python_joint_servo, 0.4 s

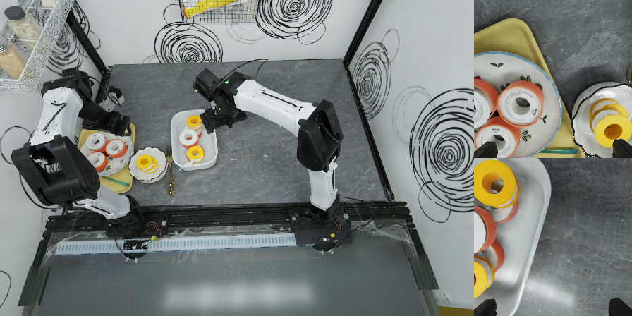R joints 49 111 101 -63 8 24, 304 12 151, 30 12 -95, 40 -92 1, 90. L joints 16 87 74 -68 6 31, 287 368 151, 18 -6 -98, -26 -96 1, 89. Camera -191 -21 841, 46 -2 -89, -4 -100 0
right.servo_j([0.851, 1.934, 1.756, -1.092, 0.143, 0.424])
right.gripper.move(0.090)
left.servo_j([0.283, 1.518, 1.285, -1.186, 0.111, 0.547])
left.gripper.move(0.089)

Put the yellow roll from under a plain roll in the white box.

finish()
